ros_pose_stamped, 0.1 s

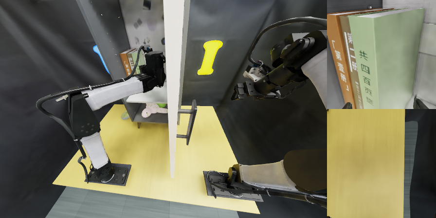R 278 -355 439, 49 0 -87, 1 -100 1, 92. L 454 140 533, 82 58 0, 58 -82 0, 54. Camera -98 -32 707, 73 11 -67, 9 -99 -6
right_pose: {position: {x: 0.2778, y: -0.3553, z: 0.4389}, orientation: {x: 0.967, y: 0.008, z: 0.253, w: 0.003}}
right_gripper: {position: 0.0918}
left_pose: {position: {x: 0.4545, y: 0.1399, z: 0.5325}, orientation: {x: -0.675, y: -0.213, z: -0.674, w: 0.214}}
left_gripper: {position: 0.0536}

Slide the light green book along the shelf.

right_pose: {position: {x: 0.2778, y: -0.3553, z: 0.4390}, orientation: {x: 0.967, y: 0.008, z: 0.254, w: 0.003}}
left_pose: {position: {x: 0.4585, y: 0.1433, z: 0.5255}, orientation: {x: -0.676, y: -0.215, z: -0.670, w: 0.219}}
left_gripper: {position: 0.0527}
